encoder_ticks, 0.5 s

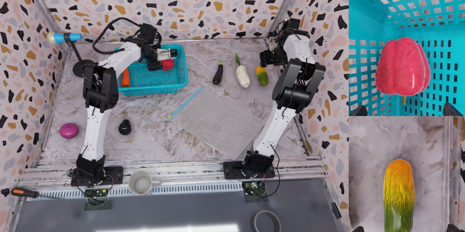R joints -20 120 104 -54 0 -21, 461 -470 115, 34 -12 -93, 1 -99 14, 69. L joints -25 135 119 -41 8 66, 528 44 82, 43 -35 -83, -90 -5 -44, 72. Camera -187 8 842, 47 -2 -88, -4 -100 0
1824,3408,3236,1433,2053,1809,69,1766,3588,3399,1583,2141,2797,72

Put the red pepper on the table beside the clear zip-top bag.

1825,3391,3245,1390,2056,1808,70,1766,3670,3444,1634,2194,2899,71
